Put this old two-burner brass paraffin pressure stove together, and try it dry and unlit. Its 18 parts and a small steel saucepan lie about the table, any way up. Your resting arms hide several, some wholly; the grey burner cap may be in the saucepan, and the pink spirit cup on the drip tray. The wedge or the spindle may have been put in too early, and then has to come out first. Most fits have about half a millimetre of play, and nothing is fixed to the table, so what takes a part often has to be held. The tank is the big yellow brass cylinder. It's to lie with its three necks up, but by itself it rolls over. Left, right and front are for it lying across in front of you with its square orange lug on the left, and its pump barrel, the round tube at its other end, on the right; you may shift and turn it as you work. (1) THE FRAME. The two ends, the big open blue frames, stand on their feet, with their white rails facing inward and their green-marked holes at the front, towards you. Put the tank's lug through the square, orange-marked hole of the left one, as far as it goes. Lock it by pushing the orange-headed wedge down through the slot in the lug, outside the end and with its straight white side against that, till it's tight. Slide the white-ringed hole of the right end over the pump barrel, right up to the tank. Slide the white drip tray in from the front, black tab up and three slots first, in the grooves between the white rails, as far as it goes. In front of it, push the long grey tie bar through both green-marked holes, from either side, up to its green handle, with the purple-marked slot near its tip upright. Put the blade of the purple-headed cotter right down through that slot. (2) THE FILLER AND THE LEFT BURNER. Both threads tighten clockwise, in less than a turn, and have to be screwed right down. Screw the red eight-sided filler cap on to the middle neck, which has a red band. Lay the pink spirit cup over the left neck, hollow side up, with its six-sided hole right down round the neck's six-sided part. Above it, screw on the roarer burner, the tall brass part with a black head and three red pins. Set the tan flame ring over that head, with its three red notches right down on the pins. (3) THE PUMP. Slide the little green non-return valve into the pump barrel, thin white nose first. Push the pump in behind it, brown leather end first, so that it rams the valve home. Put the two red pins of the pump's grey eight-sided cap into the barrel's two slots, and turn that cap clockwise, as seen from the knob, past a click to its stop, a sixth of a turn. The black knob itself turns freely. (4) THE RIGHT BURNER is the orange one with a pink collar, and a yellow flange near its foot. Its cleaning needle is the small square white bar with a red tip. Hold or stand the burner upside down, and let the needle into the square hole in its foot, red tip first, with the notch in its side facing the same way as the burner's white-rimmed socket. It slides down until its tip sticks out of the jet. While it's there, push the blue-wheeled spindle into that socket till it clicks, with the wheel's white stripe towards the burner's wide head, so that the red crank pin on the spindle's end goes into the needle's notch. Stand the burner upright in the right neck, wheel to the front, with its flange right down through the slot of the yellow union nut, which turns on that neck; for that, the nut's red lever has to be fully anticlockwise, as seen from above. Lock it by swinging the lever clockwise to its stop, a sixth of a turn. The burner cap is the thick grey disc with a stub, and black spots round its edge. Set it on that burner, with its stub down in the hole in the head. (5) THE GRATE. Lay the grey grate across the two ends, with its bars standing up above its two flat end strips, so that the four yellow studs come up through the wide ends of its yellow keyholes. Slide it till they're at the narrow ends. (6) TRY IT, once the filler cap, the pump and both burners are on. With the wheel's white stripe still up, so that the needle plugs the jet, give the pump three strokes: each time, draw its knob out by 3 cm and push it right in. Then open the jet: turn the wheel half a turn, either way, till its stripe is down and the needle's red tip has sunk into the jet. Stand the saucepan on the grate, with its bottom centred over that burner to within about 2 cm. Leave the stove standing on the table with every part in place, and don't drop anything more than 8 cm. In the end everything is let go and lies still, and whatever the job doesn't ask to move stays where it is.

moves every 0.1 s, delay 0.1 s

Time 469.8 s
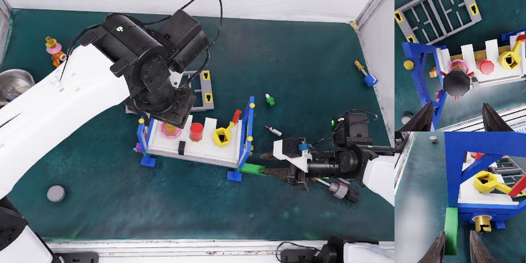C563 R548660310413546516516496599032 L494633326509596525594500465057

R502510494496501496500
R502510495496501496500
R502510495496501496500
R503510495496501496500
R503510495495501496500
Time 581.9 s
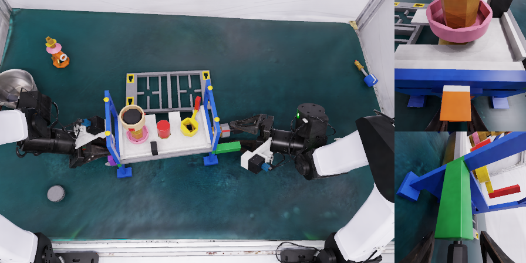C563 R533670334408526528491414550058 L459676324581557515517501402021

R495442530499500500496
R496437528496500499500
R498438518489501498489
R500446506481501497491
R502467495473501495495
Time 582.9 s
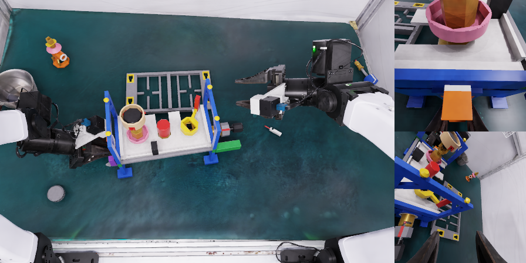C563 R531637342409536519487431571047 L459676324581557514518499402021

R501553491471500495500
R501549493475500496500
R500540495481500497500
R500534496485500497500
R500528497488500498500
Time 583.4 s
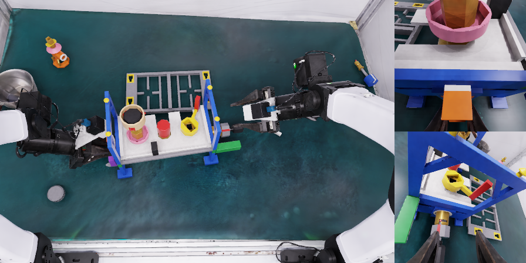C563 R532656338411545505484458589047 L459676324581557514518499402021

R500525497489500498500
R500523497490500498500
R500521497492500498500
R500519498493500498500
R500518497493500499500
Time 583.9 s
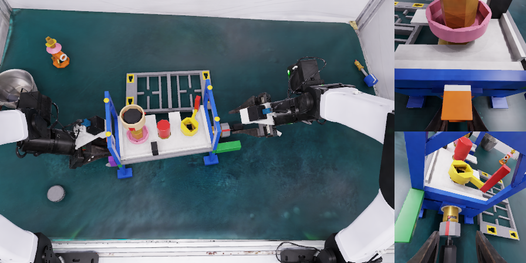C563 R532662337412547501483466593047 L459676324581557514518500402021

R500518497493500498500
R500519497493500498500
R500518497493500499500
R500515497494500499500
R500512497495500499500
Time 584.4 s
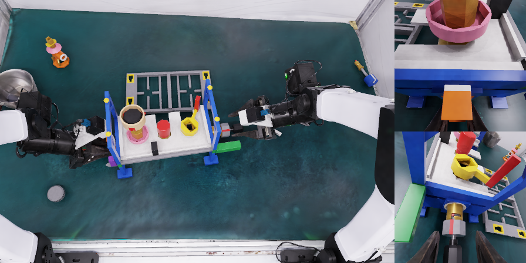C563 R532666337412548499483470594047 L459676324581557514518500402021

R500510498496500499500
R500510498496500499500
R500510498496500499500
R500510498496500499500
R500508498496500499500
R500505498
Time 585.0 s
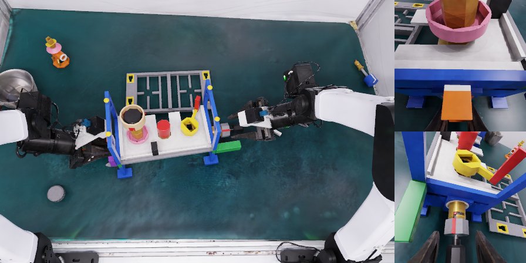C563 R532668337412548498483472595047 L459676324581557514518500402021

R500502499
hold
hold
hold
hold
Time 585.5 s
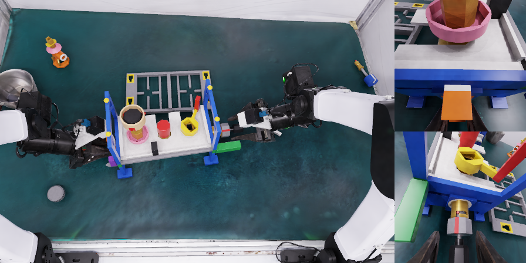C563 R532669336412548497483474595047 L459676324581557514517500402021

hold
R497501503493499498500
R495503505486498497500
R493505505482497496500
R492506499481497496500
R493505492485497497500
